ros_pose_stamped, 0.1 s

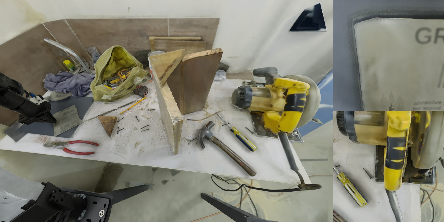R 279 -356 314, 46 1 -89, 0 -100 -1, 93. L 284 607 27, 0 -2 -100, 65 -76 1, 2. Camera 112 12 457, 53 11 -84, 11 -99 -6
right_pose: {position: {x: 0.2790, y: -0.3558, z: 0.3139}, orientation: {x: -0.972, y: 0.000, z: -0.237, w: 0.005}}
right_gripper: {position: 0.0932}
left_pose: {position: {x: 0.2844, y: 0.6071, z: 0.0269}, orientation: {x: 0.938, y: 0.346, z: -0.005, w: 0.009}}
left_gripper: {position: 0.0022}

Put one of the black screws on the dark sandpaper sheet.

right_pose: {position: {x: 0.2790, y: -0.3558, z: 0.3140}, orientation: {x: -0.971, y: 0.000, z: -0.237, w: 0.005}}
left_pose: {position: {x: 0.2855, y: 0.6062, z: 0.0241}, orientation: {x: 0.939, y: 0.344, z: -0.004, w: 0.005}}
left_gripper: {position: 0.0000}
